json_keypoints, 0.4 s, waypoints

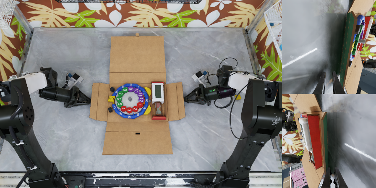R 341 -205 30, 0 84 -54, 1 -54 -84, 7. L 339 225 16, -1 -82 -58, 0 -58 82, 8. Camera -4 -2 854, 41 -1 -91, -1 -100 0
{"right": {"points": [341.6, -306.1, 94.5, 341.1, -197.7, 41.2, 341.4, -212.6, 18.1]}, "left": {"points": [340.7, 322.4, 85.6, 339.1, 216.4, 27.7, 339.1, 232.7, 4.7]}}

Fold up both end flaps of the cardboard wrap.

{"right": {"points": [341.4, -287.1, 112.9, 341.8, -172.2, 68.2, 341.7, -204.2, 21.7]}, "left": {"points": [340.3, 300.3, 111.6, 340.8, 183.9, 68.8, 340.3, 219.3, 17.7]}}
